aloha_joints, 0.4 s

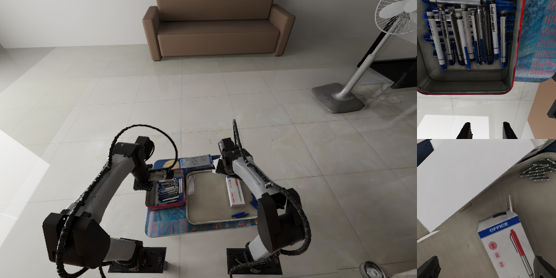R joints 18 93 68 -49 10 34, 340 -152 109, 31 -8 -95, -30 -95 -2, 86. L joints -7 84 75 -81 0 73, 242 203 162, -1 0 -100, -99 -17 1, 30. Camera -53 -47 824, 64 0 -76, 1 -100 1
[-0.119, 1.475, 1.301, -1.410, -0.002, 1.282, 0.32, 0.307, 1.630, 1.192, -0.857, 0.171, 0.592, 0.92]

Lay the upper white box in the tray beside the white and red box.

[-0.119, 1.475, 1.301, -1.410, -0.002, 1.282, 0.33, 0.358, 1.853, 1.504, -1.072, 0.296, 1.076, 0.92]
